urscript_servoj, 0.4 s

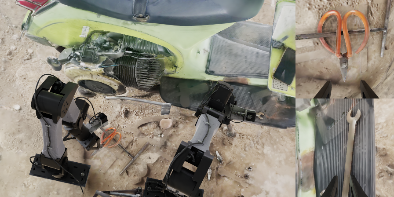R joints -15 85 47 -13 22 75, 341 -362 294, 46 -50 -74, -85 -1 -52, 21. L joints -5 117 21 3 23 28, 149 141 78, -9 -37 -93, -52 -78 36, 48. Camera -155 -150 1559, 34 7 -94, 21 -98 0
servoj([-0.2632, 1.4801, 0.8143, -0.2250, 0.3784, 1.3049]) # right
rq_move(197) # right
servoj([-0.0787, 2.0345, 0.3588, 0.0502, 0.3965, 0.4907]) # left
rq_move(121) # left

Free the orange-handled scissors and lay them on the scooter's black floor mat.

servoj([-0.2664, 1.3033, 0.7584, -0.3271, 0.3426, 1.2237]) # right
rq_move(120) # left
